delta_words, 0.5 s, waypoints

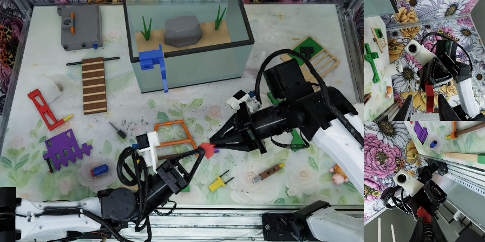R 66 598 172, -88 42 -23, 48 79 -39, 12. L 27 611 148, 76 -16 63, -3 -98 -22, 35. Camera 844, -1 94 34, 100 2 0

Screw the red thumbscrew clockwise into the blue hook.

R close 12 L right 11 up 7 away 5 cw 1 tipright 1 open 1
